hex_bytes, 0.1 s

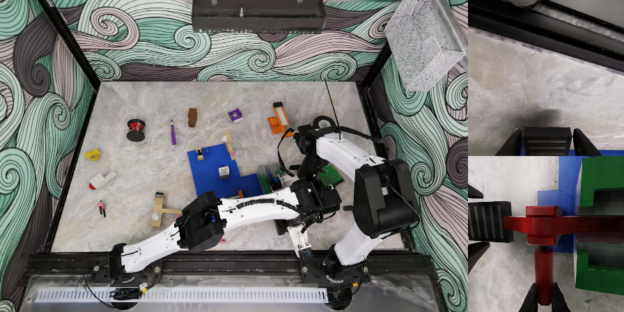R 207 830 310, -16 95 -29, -26 24 93, 14. L 171 847 218, -1 100 2, -96 0 -28, 50. Camera 890, 1 88 48, 100 -1 0

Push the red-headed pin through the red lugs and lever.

8107FE8068048057F8FFF800800800800800800749
